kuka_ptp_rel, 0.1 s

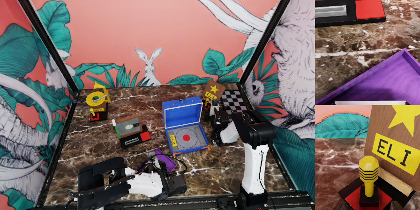R joints 6 125 43 70 4 2, 500 -272 54, 98 0 -21, 0 -100 0, 41. L joints -77 104 46 -31 -56 -89, 195 71 31, 80 17 -58, 21 -98 0, 63. Camera -86 54 827, 63 -3 -78, -6 -100 -1

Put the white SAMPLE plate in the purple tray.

R: GRIP(42.2)
L: PTP_REL {A1 0.03, A2 -0.20, A3 -0.11, A4 0.14, A5 -0.02, A6 0.13}
L: GRIP(21.4)
